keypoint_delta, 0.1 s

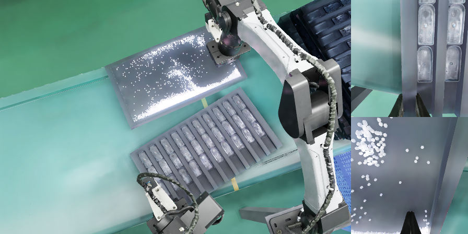R 137 834 394, -1 100 2, 91 0 41, 1. L -23 833 -14, -19 94 28, 84 1 54, 18. Camera 860, 0 96 26, 100 0 0

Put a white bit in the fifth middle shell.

R501478501504501501496501497 L500500500496500498504500502
